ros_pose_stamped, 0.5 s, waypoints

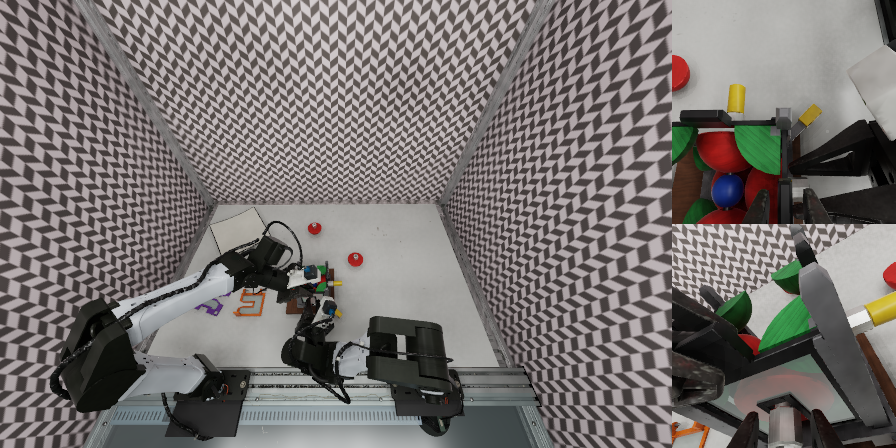R 207 24 96, 97 14 -21, 1 -86 -50, 30. L 223 31 153, 1 -71 -71, -100 -2 0, 19. Camera -45 -55 799, 63 1 -77, 0 -100 -1
right_pose: {position: {x: 0.2068, y: 0.0236, z: 0.0961}, orientation: {x: -0.762, y: 0.155, z: -0.592, w: 0.210}}
right_gripper: {position: 0.0301}
left_pose: {position: {x: 0.2228, y: 0.0309, z: 0.1531}, orientation: {x: 0.660, y: -0.647, z: 0.271, w: 0.269}}
left_gripper: {position: 0.0192}

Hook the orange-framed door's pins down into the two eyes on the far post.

right_pose: {position: {x: 0.1998, y: 0.0231, z: 0.0979}, orientation: {x: -0.763, y: 0.153, z: -0.592, w: 0.212}}
right_gripper: {position: 0.0304}
left_pose: {position: {x: 0.2244, y: 0.0356, z: 0.1613}, orientation: {x: 0.659, y: -0.647, z: 0.276, w: 0.266}}
left_gripper: {position: 0.0245}
